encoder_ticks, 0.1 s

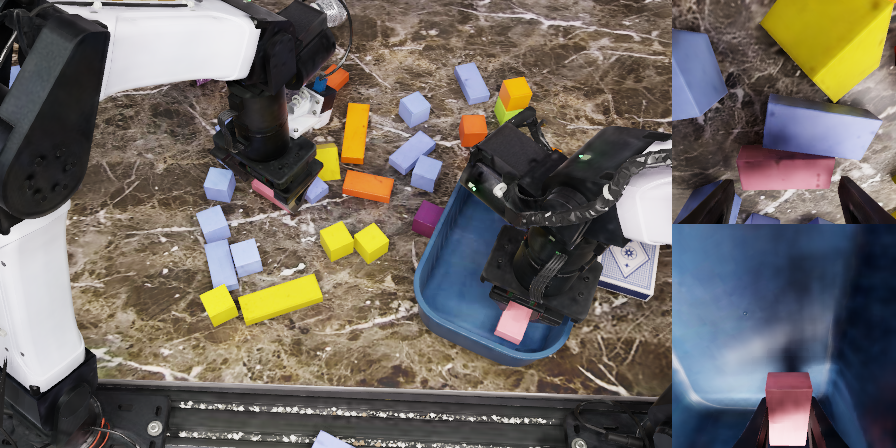R joints 46 77 42 -55 0 69, 138 -162 45, 0 0 -100, -41 -91 0, 27. L joints -32 111 75 -55 -1 3, 289 122 27, -2 1 -100, -58 -82 1, 72. Camera -147 20 702, 50 3 -87, 5 -100 0
2574,2920,2528,1422,2051,2836,27,1687,3308,2901,1424,2041,2081,72

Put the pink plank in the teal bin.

2571,2959,2500,1500,2051,2830,15,1687,3314,2886,1457,2039,2076,70
